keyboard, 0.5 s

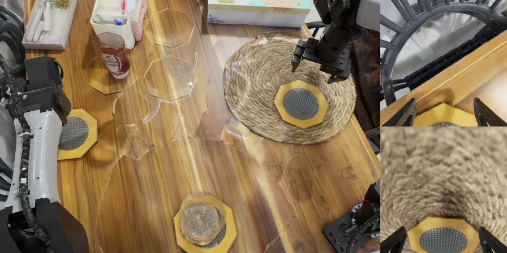R 322 668 442, -2 100 0, 93 2 -38, 93. L -378 675 311, -59 78 20, 32 0 95, 73. Camera 714, 0 92 40, 100 0 0

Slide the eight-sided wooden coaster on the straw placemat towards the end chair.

R> f6 s1 L> f5 w1 x1
